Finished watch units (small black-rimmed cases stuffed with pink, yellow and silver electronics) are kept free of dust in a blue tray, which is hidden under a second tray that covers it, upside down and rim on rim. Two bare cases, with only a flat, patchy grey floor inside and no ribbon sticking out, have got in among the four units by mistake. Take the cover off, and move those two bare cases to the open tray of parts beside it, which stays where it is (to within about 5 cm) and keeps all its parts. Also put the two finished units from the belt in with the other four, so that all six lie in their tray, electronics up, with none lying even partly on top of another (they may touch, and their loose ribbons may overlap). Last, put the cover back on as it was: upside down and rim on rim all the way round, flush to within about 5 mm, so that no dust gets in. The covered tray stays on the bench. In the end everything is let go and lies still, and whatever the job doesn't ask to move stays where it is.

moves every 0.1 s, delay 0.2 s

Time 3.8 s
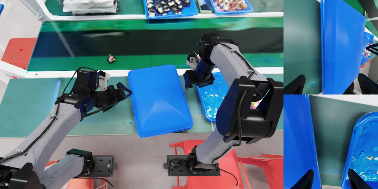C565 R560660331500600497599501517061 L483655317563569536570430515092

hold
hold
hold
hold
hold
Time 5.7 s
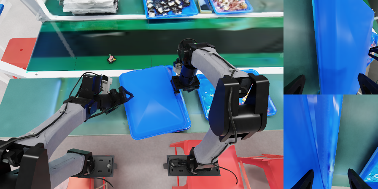C565 R548666327506599491598496522060 L483664318563570534569430515092

R489502500500503505500 L498504499
R489502500500503505500 L498505498
R489503500500502505500 L498504498
R489503500500502505500 L499502500
R490502500500502505500
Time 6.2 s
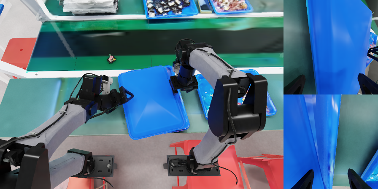C565 R546666327506599491598496519060 L484665318563569535569429515092

R492502501500501504500
R496502501
R499501502
R500501502
R501500503
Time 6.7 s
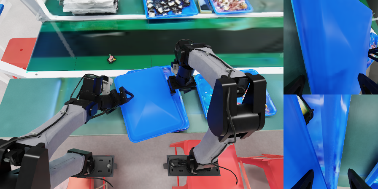C565 R544667327501600490599500517060 L484665318562569536570430515092

R501500503
R501500503
R501500503
R502500502
R502500502
R502499501
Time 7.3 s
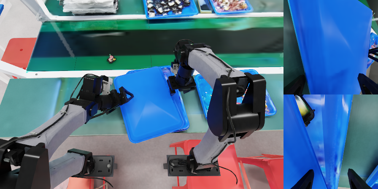C565 R543667327501600490599501517060 L484665318562569536570430515092

hold
hold
hold
R502499500501500499460
R502499500500500499460
R502499500500500499460
